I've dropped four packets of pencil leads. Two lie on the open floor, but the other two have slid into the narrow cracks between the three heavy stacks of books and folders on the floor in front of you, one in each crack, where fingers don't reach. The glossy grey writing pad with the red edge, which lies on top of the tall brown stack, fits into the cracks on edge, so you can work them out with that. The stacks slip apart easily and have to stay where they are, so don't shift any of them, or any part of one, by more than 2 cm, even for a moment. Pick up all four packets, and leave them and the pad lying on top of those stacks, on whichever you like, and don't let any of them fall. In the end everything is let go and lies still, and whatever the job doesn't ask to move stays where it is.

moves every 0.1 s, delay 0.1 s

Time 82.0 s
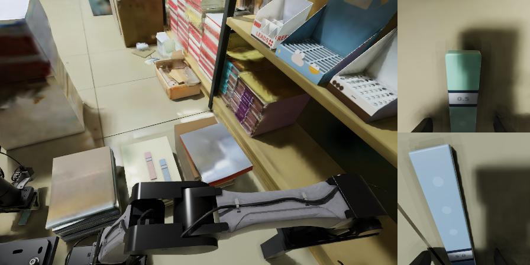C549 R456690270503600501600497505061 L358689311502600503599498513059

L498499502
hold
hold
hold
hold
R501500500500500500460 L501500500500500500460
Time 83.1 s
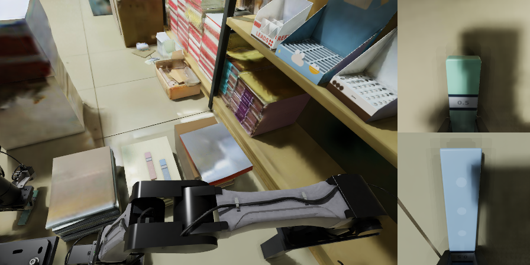C549 R455690270502600501600498504021 L358689312501600503599498512021

R502500500500500499491
hold
hold
R502500500
hold
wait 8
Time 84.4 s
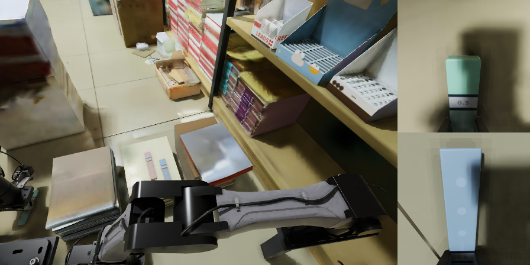C549 R456690270503600501600497504021 L358689312501600504599499512021

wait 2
R500488500 L501488500
R501476500 L501476500
R511467505501498501490 L500457502
R512458509500497503490 L495440508502498502490
R500456511500496508490 L490434516503497503490
R483459512500496514490 L493437517503496503490
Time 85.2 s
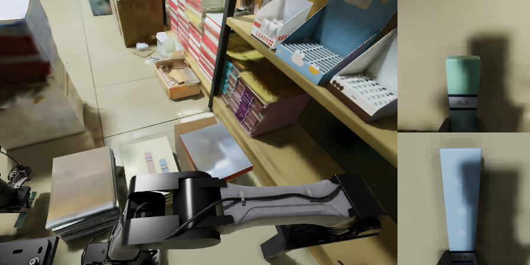C549 R471687272515599502599485506021 L361679309502600502599498512021

R479465511500496515490 L501445511501494501490
R486468511500495514490 L515451505499493499490
R491467513500494512490 L522453504498492498490
R488467512501495512490 L520457506499492498490
R482458514501494513490 L521465509500492499490
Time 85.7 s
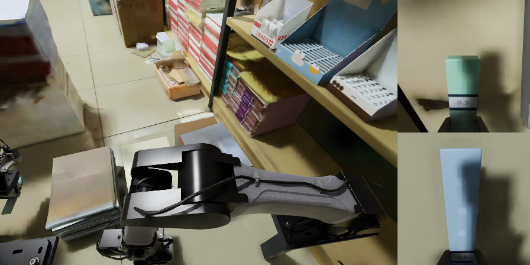C549 R479680277513599501599487511021 L363661312499600504599500515021

R480451515501492513490 L522472510500491499490
R481449515501492513490 L524479508499491498490
R476447519502492512490 L526483509499492498490
R475448522502491511490 L526485511500491499490
R477450522502492509490 L525486511501492499490
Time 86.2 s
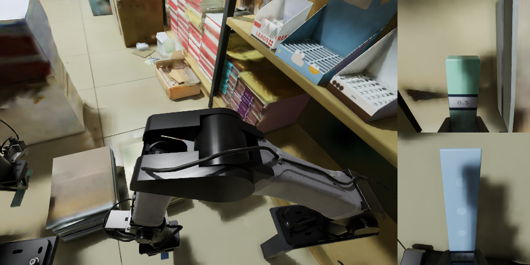C549 R480667282508600501598492518021 L372654315500600504598500519021

R480455529503492507490 L529487514501491500490
R481461533503492504490 L531488517502491500490
R479470538503493503490 L535488521502490500490
R473475541503493503490 L536488522503490500490
R467479542503494505490 L535490523504489500490
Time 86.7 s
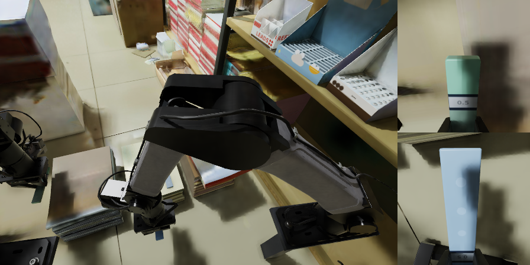C549 R475657293504600500597496525021 L386653318501600501597499522021

R469484541503494504490 L536492522504488500490
R476492540503494501490 L530502522504489500490
R483499538503494499490 L525513521504490500490
R487503537503494497490 L515520517504491500490
R487502538502494497490 L509526513503492500490
